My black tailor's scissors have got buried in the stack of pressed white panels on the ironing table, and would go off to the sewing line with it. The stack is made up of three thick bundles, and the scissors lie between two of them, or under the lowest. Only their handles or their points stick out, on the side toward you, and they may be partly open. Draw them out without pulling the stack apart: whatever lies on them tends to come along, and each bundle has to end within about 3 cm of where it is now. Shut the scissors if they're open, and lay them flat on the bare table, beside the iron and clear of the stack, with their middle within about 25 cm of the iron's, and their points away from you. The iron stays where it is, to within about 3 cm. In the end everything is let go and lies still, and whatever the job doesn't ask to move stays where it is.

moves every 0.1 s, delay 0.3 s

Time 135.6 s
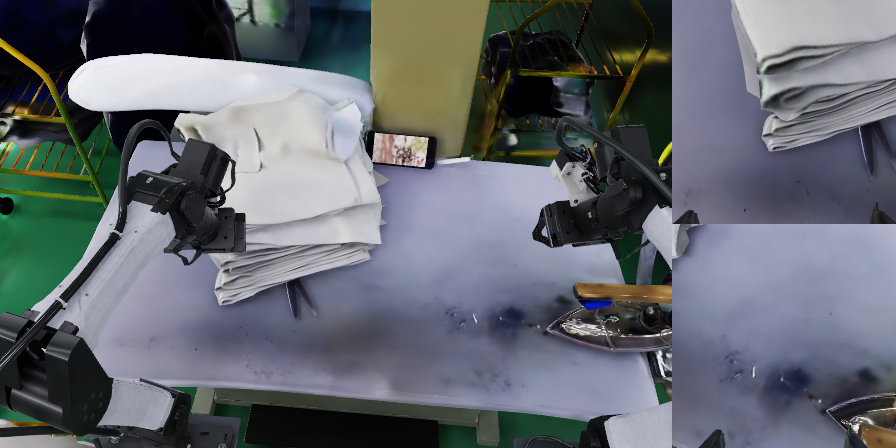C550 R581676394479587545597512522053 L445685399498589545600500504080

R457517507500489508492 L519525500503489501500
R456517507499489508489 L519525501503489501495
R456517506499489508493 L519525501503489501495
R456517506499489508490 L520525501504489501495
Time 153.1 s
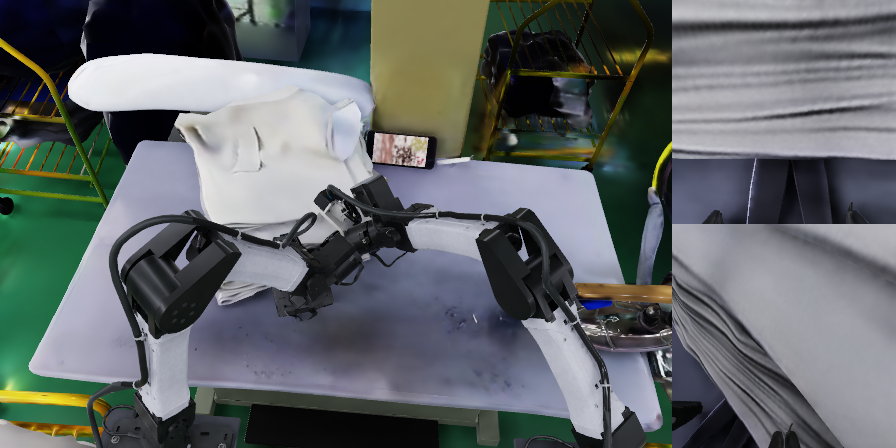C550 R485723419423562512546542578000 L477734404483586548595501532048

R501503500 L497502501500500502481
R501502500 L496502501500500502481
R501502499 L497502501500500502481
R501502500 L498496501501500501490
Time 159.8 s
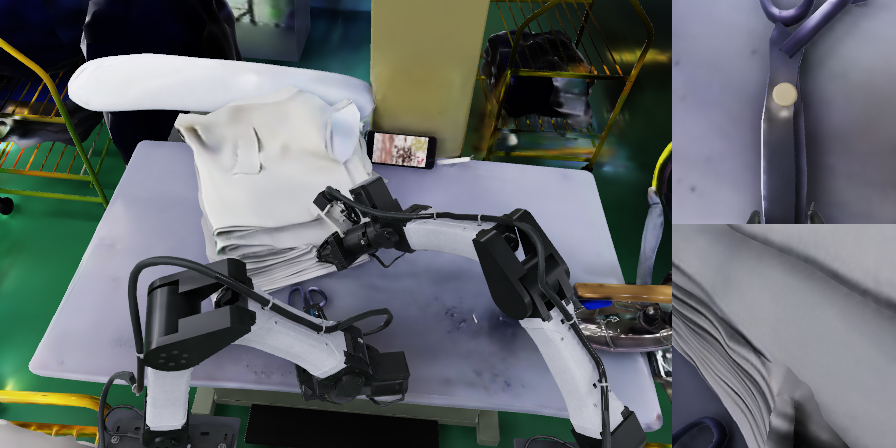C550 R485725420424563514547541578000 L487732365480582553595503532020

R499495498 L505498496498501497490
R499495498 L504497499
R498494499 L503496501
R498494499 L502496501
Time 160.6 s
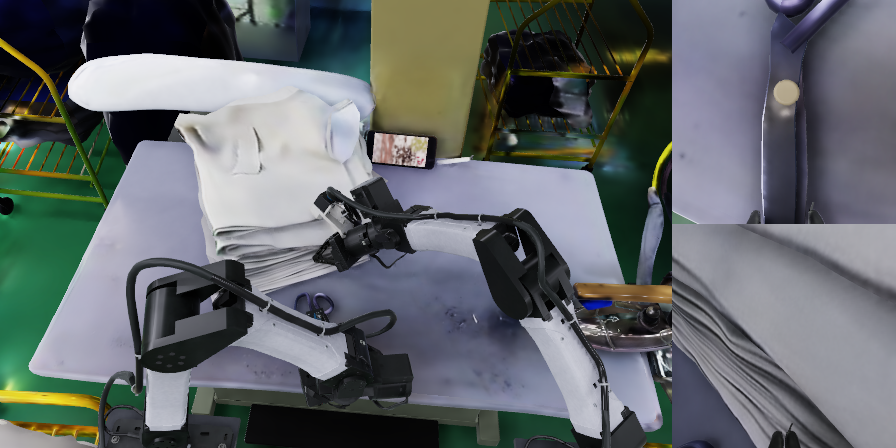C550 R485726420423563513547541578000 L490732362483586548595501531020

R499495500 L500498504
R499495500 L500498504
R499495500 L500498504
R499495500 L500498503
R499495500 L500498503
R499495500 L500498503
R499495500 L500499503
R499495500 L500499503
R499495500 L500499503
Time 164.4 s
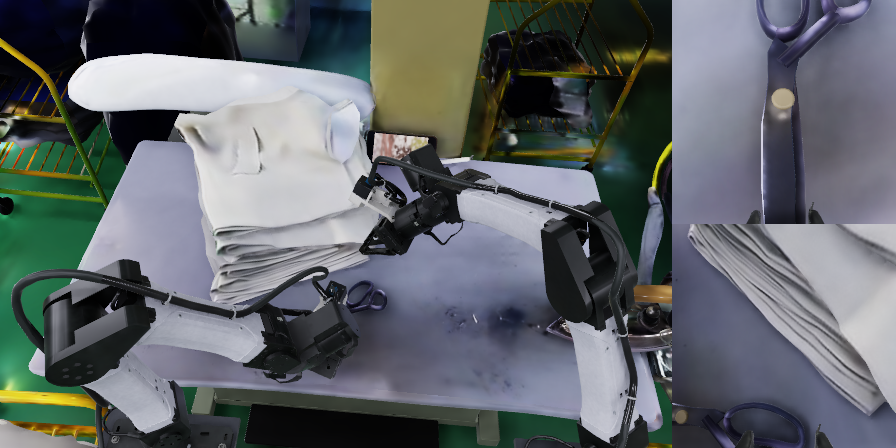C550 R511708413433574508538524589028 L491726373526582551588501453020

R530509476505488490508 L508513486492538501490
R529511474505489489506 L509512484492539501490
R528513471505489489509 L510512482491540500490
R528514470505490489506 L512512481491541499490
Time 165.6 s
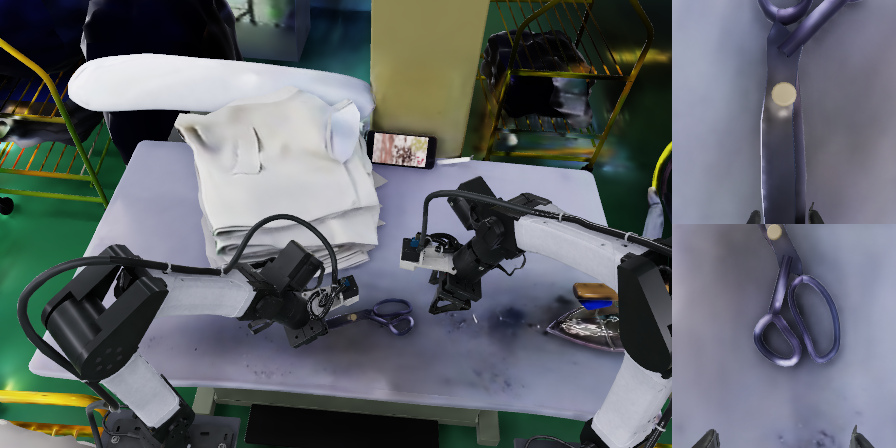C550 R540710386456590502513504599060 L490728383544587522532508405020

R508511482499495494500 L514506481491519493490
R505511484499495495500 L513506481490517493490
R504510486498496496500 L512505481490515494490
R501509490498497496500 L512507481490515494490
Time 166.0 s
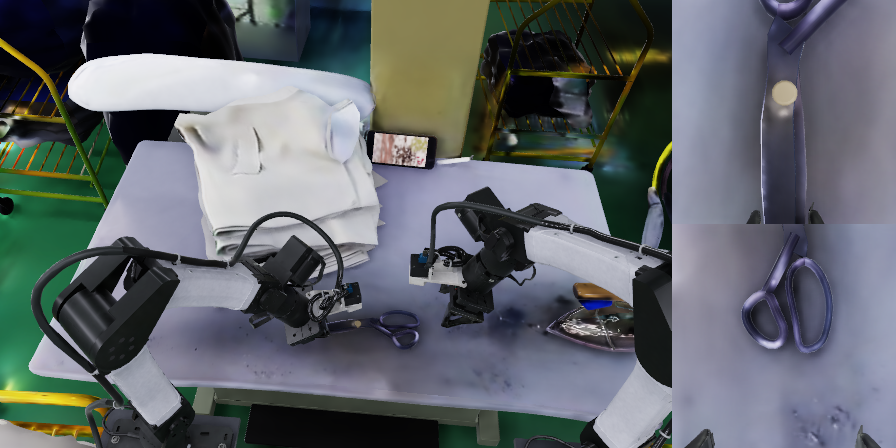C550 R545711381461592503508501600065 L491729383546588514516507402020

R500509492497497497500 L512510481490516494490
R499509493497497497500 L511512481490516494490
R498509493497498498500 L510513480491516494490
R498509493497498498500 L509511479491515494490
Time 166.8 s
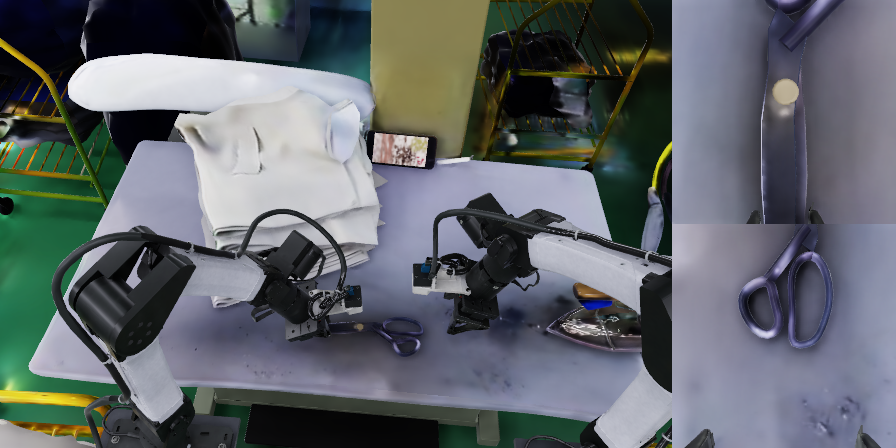C550 R546712379463593502505500600065 L492732384547588508505507400020

R500506499 L509506479490509494490
R500503500 L508504481491508494490
L508501484493507495490
L507500487494505495490
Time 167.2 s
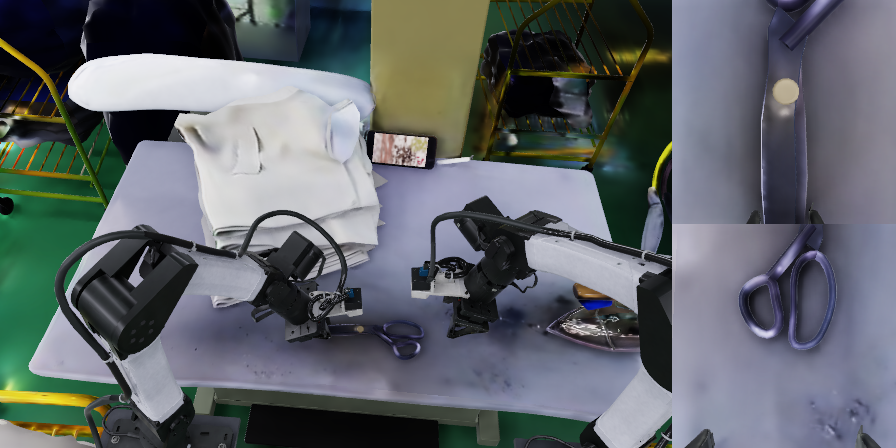C550 R546714378464593500504502600065 L492733383548588505502505400020

L506499488494503496490
L505499490495502497490
L503499493496501497490
L502499495497500498490
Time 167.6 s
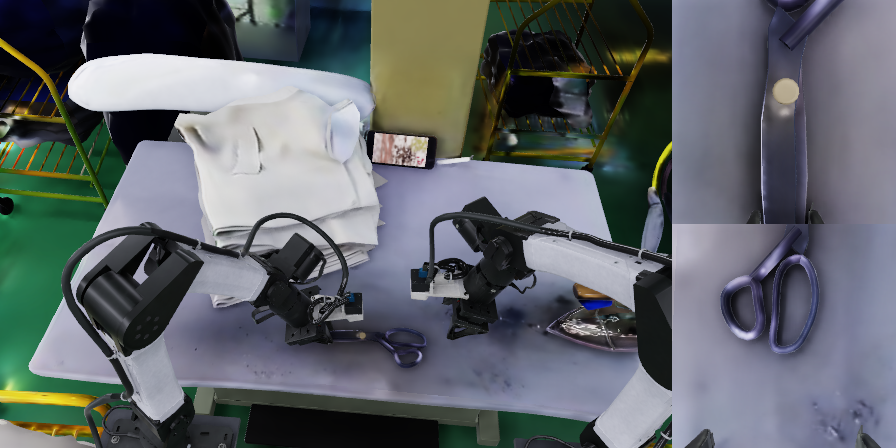C550 R546714377465594500504502600065 L493733381550586500497502400020

L501499497
hold
hold
hold
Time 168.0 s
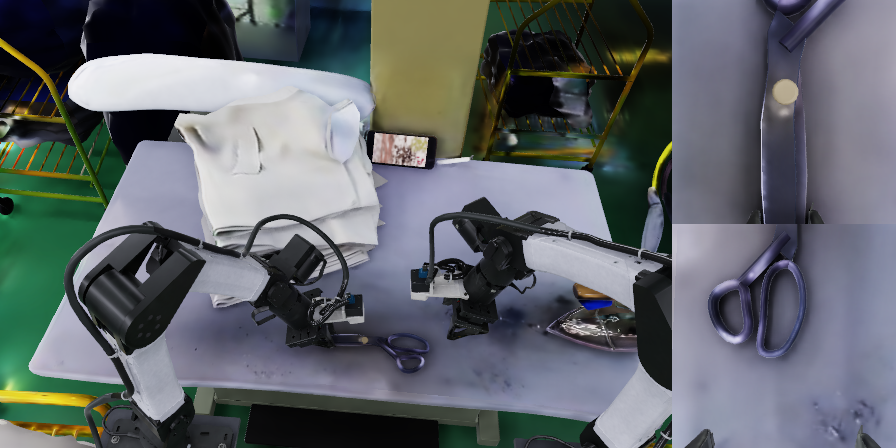C550 R546714377465594499504502600066 L494733379552586497496499400020

hold
L499500500500499500527
L499500500500499500527
L499500501501499501521
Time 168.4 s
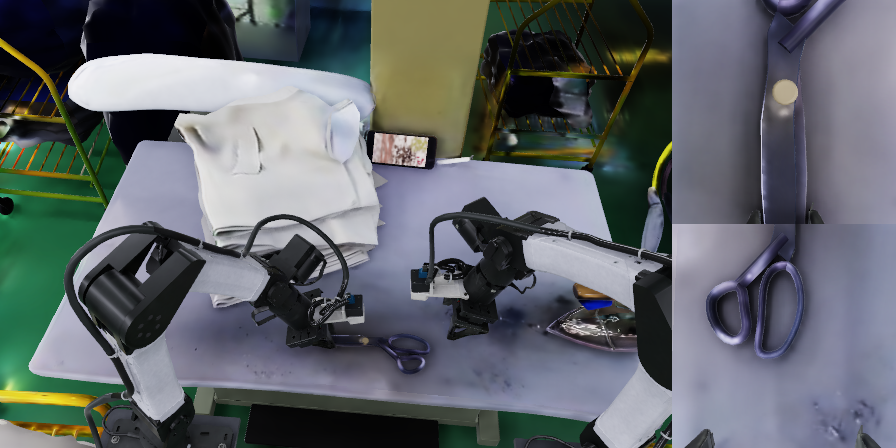C550 R546714377465594499504502600066 L494733379552585496496498400020

L497501504502498502500
L497501505502498502500
L497501505502498502500
L498493506505498500500
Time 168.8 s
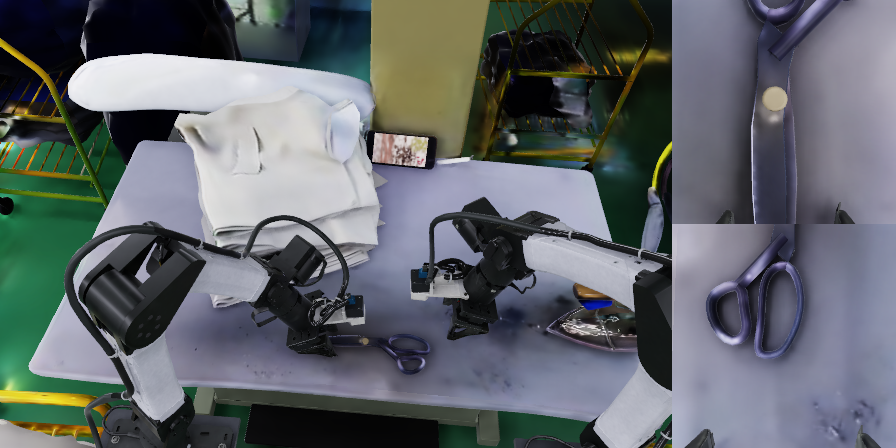C550 R546714377465594499504502600066 L495733377554584494495496400046

L499486507506498498500
L502473508509499495500
L503465508511499492500
R490501501 L492463506508499495500
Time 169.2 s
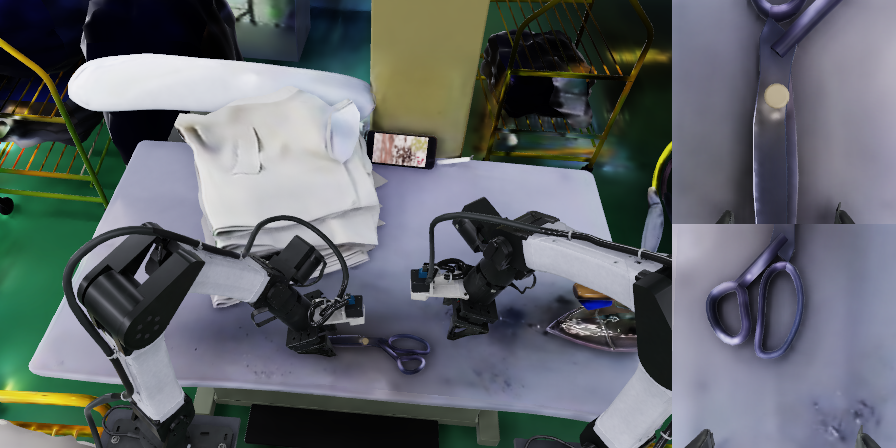C550 R546714377465594499504502600066 L494732378553584496496498400046

R480503501 L481465504504499498500
R477504501 L480472504
R475503502501503501500 L479469508503499499509
R474503503501504501500 L477466507502498499509
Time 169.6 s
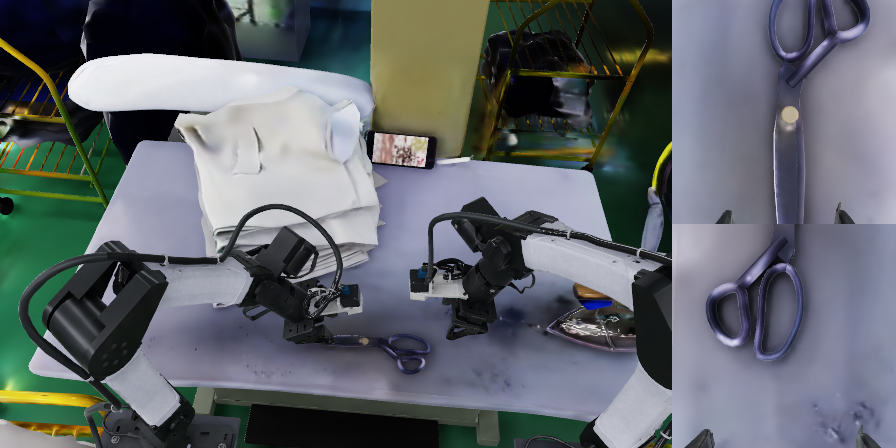C550 R545714377465594499503502600066 L494722378559581503497506400046

R476502502500504500500 L481466509503498497500
R475503502500504500500 L480465510504497497510
R474504503500505500500 L476466508502496498509
R476503502501504500500 L477469507503496499505
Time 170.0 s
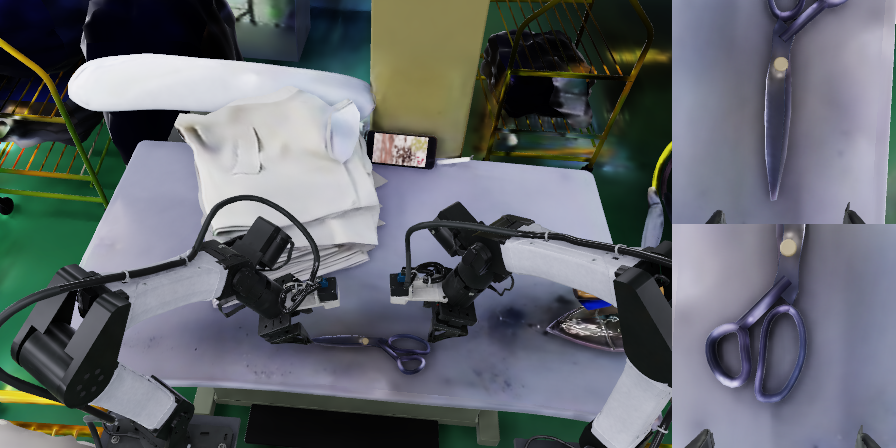C550 R537716377465594499502502600066 L483715377555584503502502400054

R475504502500504500500 L477467509504496498510
R474503503500504500500 L474467507503496499510
R475503503501504501500 L476469508503497499505
R475504502501504501500 L476468508504497499510
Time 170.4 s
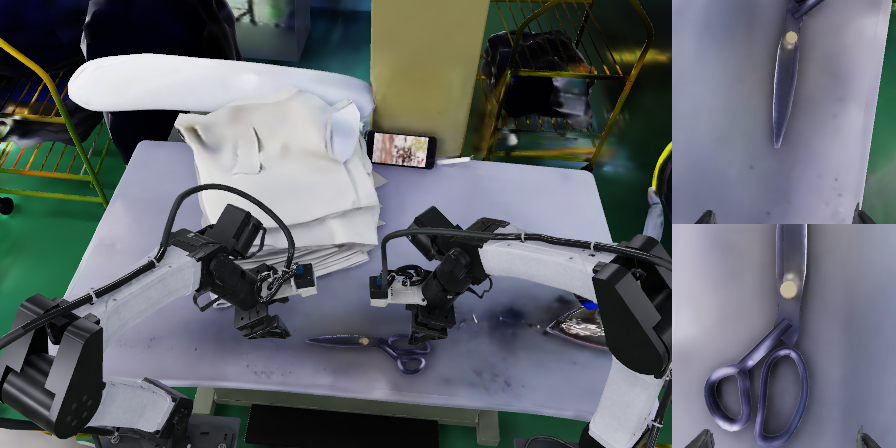C550 R528718377465594499503502600066 L472708376553585505511500401069

R474504502500504500500 L473468506503497500510
R475503503500504500500 L475470506503497499505
R475504503500504500500 L474469508504497499510
R475504502501504500500 L471469506503497500510
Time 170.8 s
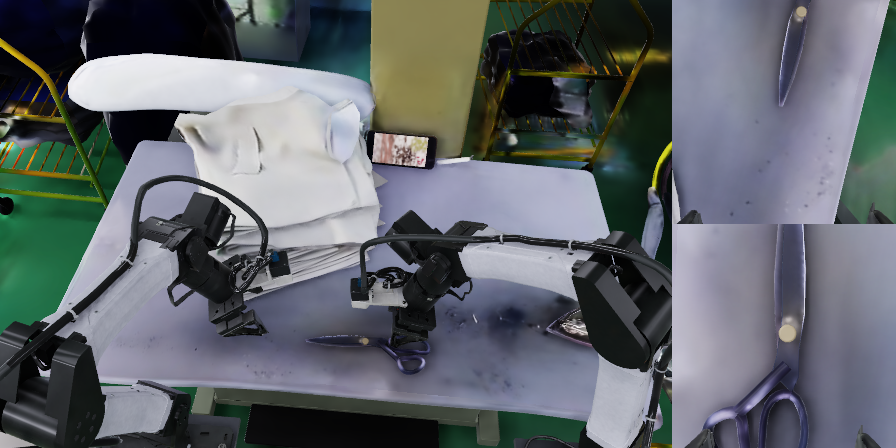C550 R520719377465594499503502600066 L462701375549587506520496402082

R476504502501504501500 L474471506504498500505
R479509502501503501500 L486479508506501499500
R481514503500503500500 L496486507505503499500
R485519502500503500500 L501490506504504499500
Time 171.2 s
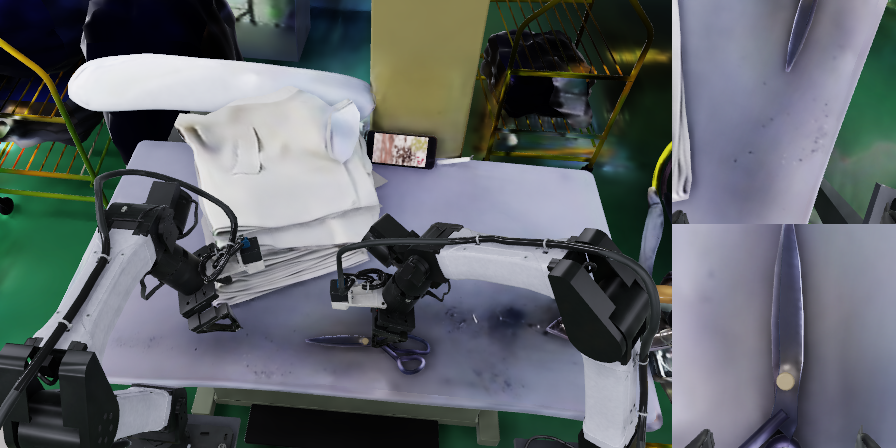C550 R512721377465594500504502600066 L452693375547588508528494404091

R489520501 L501490506503503498500
R494514501 L501491505503502498500
R498514499 L501491505503502498500
R499515498 L501493504
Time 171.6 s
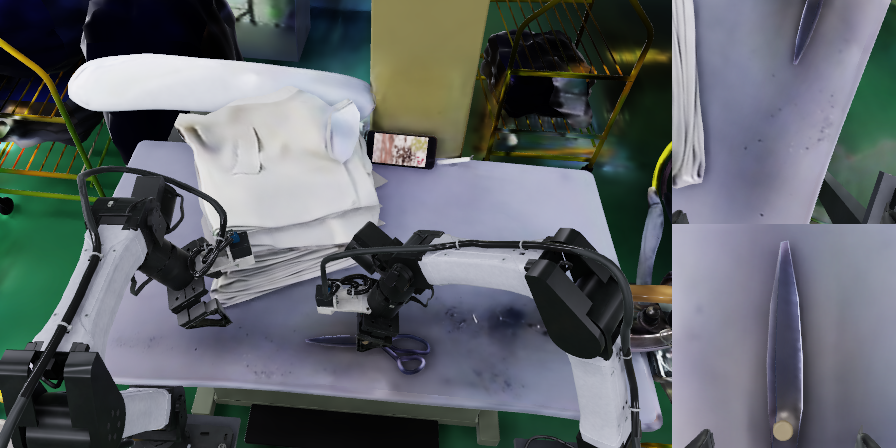C550 R507725378465594500505501600066 L450692376547588510527496404091

R501517497 L501496503
R503515496499502498500
R505516494498502497500
R505518494498502497500
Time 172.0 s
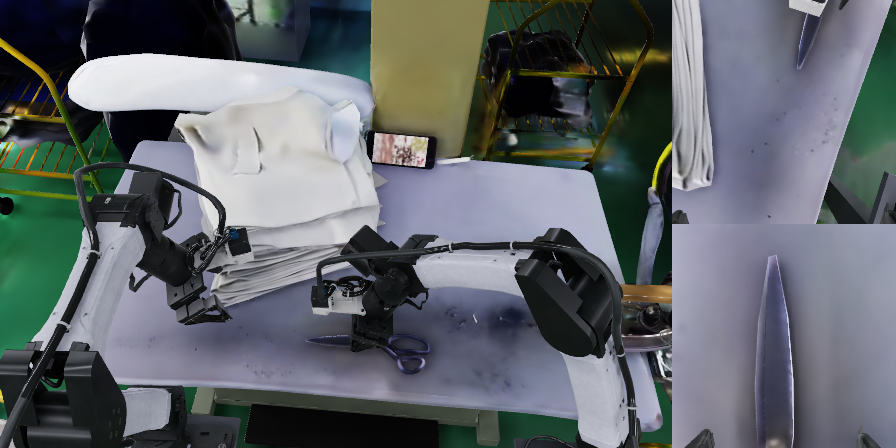C550 R504728380463593502505500600066 L451690377548587511525499403091

R505520493498502497500
R506520493498502497500
R506517493498501497500
R506514493498501497500
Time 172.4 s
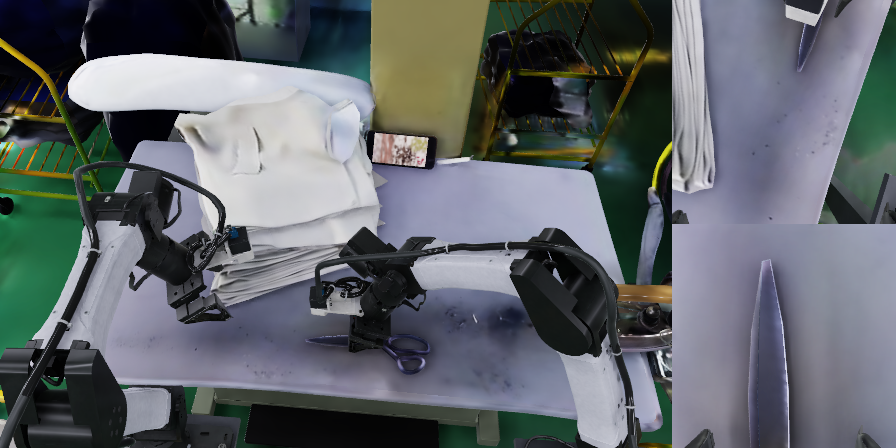C550 R504730380463593502506500600066 L451690377549587511525499403091

R506512493498501498500
R506511494
R506511493498501498500
R506510493498501498500
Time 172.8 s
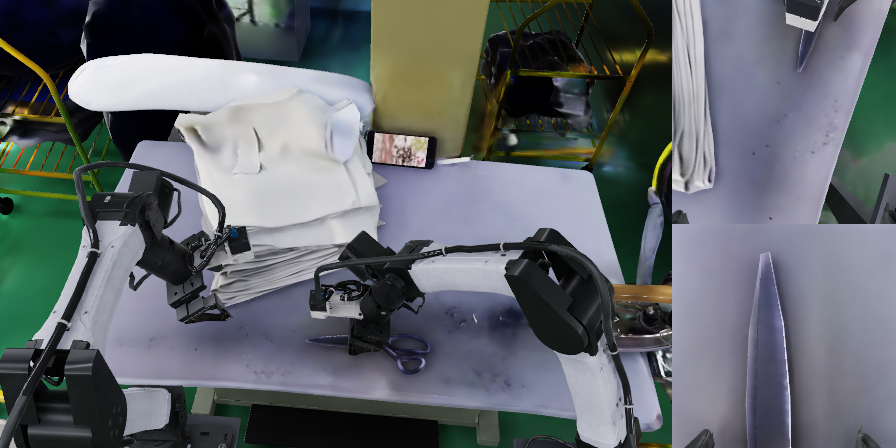C550 R504731380463593502506500600066 L451690377549587511525499403091

R505508495
R502505497
R502504497
R502504497
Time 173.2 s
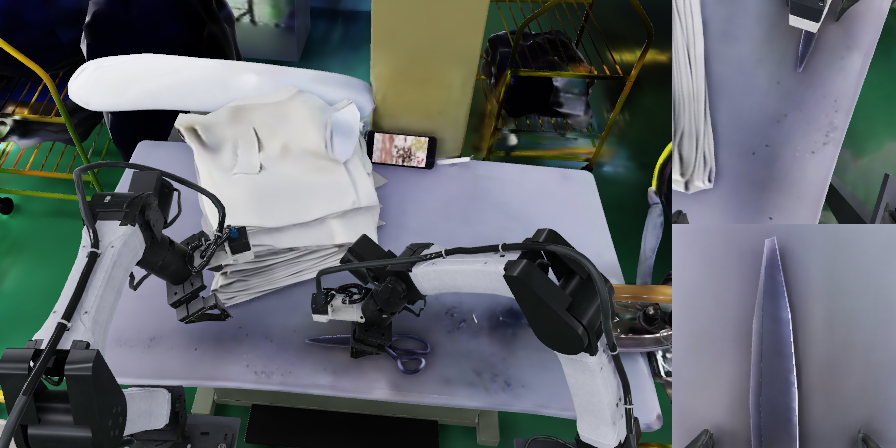C550 R505733379464593501506501600066 L451690377549587511525499403091

R502504497
R502504497
R502504497
R502504497
R502504497
R502504497
R502504497
R502504497500500499460
R502503497500500499460
R501492497500500501460
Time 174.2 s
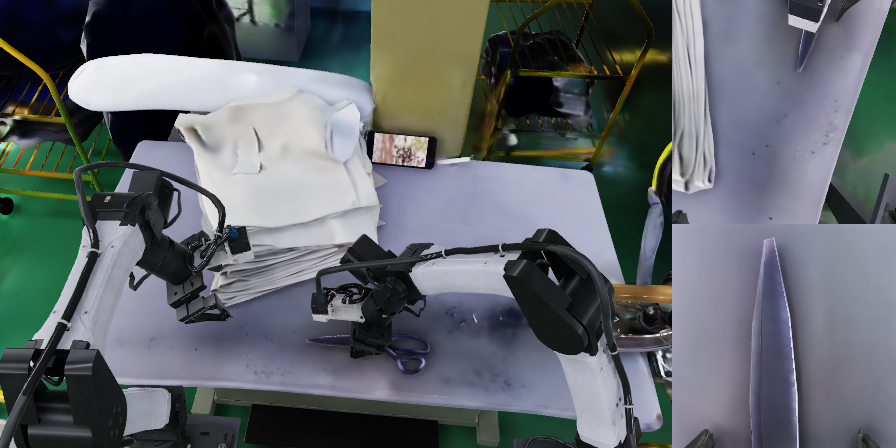C550 R505733379464593501507501600066 L451690377549587511525499403091

R499481500502500503473
R501472502504500505478
R504462503506500507478
R514462509506508507478
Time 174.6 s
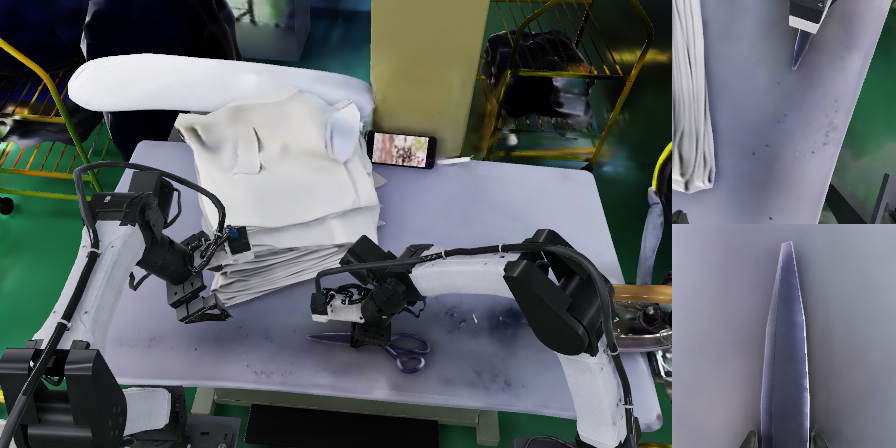C550 R505733379464593502507500600023 L451690377549587511525499403091

R522462517506516507490
R526463523506523507490
R531464529505527507490
R532465530505528506490
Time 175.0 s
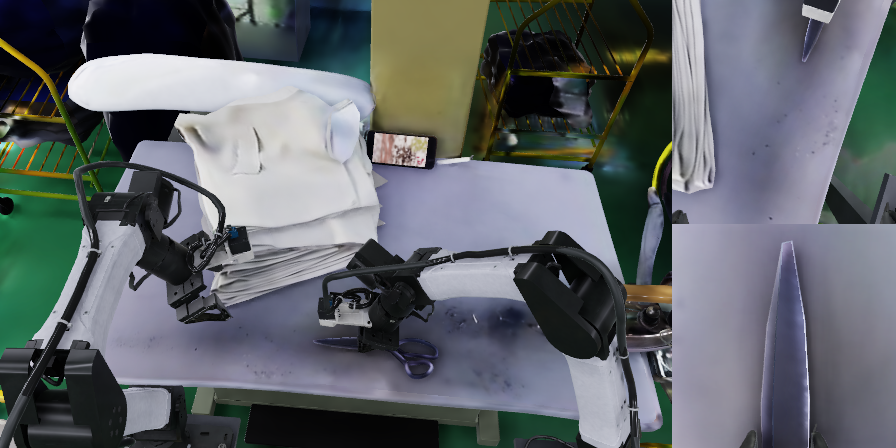C550 R510732376465594503510501599023 L451690377549587511525499403091

R532466529505529506490
R531467529506529506490
R532469528506529506490
R533470528506529506490
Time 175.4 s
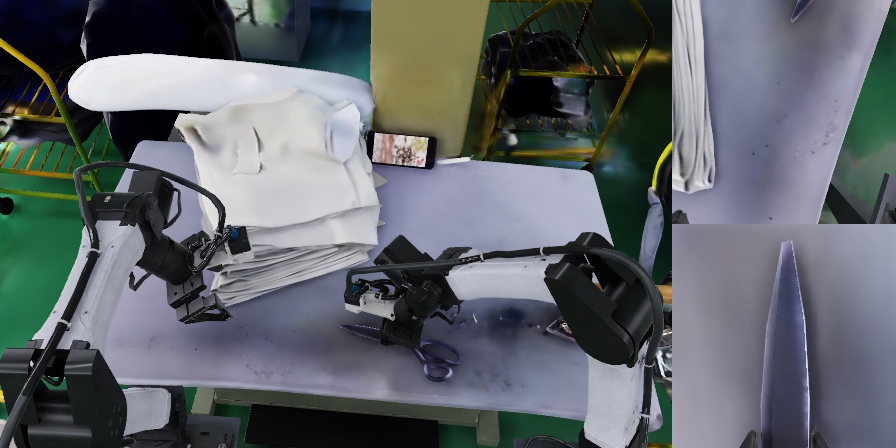C550 R521730379467594510532501595023 L451690377549587511525499403091

R533471528506529505490
R533472528506529505490
R533473527507529505490
R534474526506529504490
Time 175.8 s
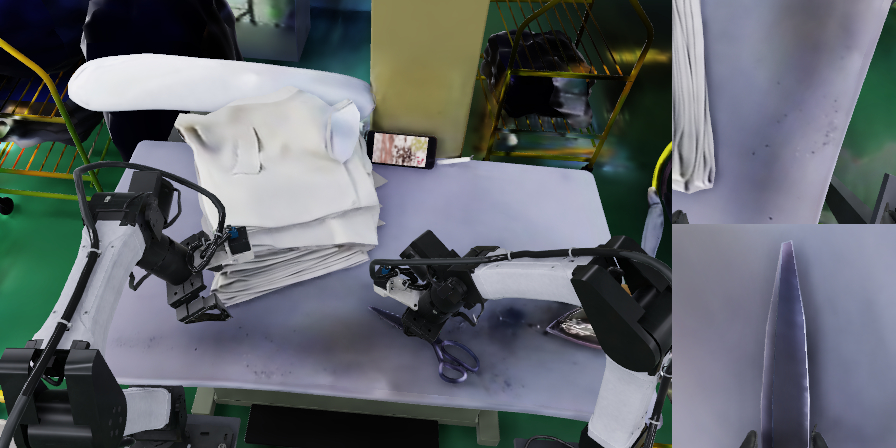C550 R532729383473594518557501582023 L451690377549587511525499403091

R534475526507529504490
R534476526507529504490
R536478524506529504490
R536479524506529503490
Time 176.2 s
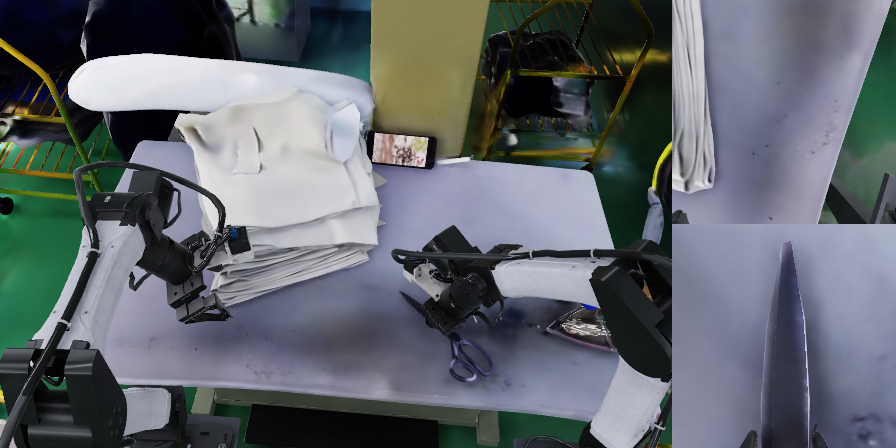C550 R543728386480595524577500564023 L451690377549587511525499403091

R536479523507529503490
R536480522507529503490
R536480522506529502490
R536480522506529502490
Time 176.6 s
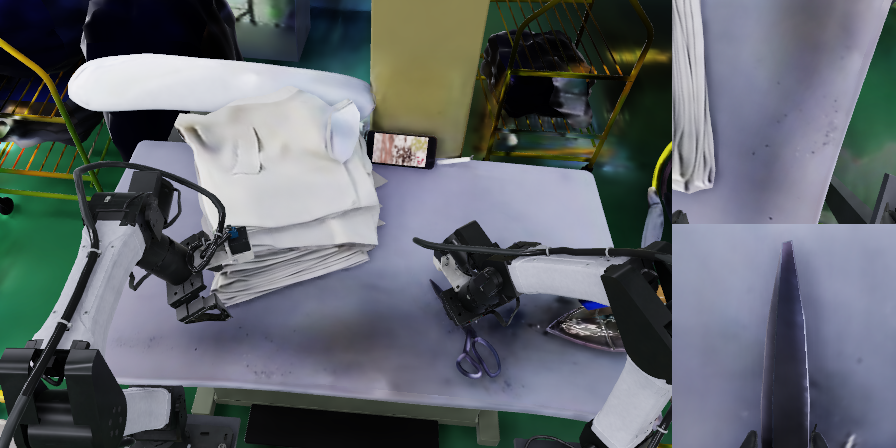C550 R553729390488595528591500541023 L451690377549587511525499403091

R536481522507528502490
R525480520508521502490
R522484518507518501490
R521487517506516501490
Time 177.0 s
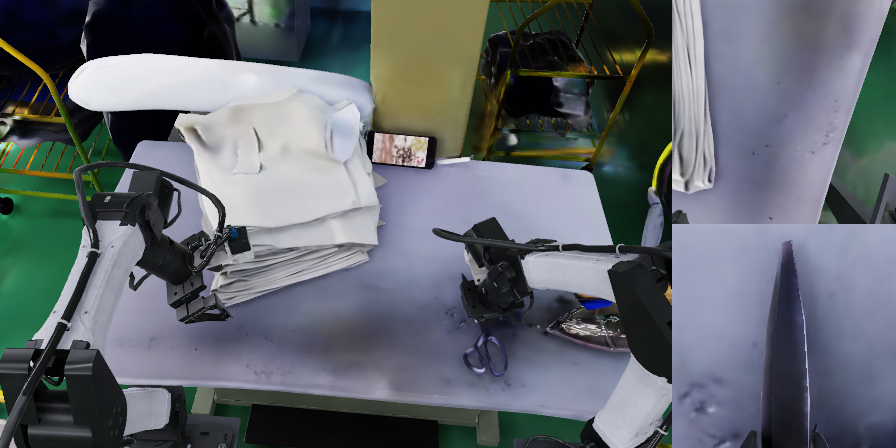C550 R564730392497596529599499515023 L451690377549587511525499403091

R518488516506513501490
R516493514506510501490
R512497513505507501490
R511499512505506500490
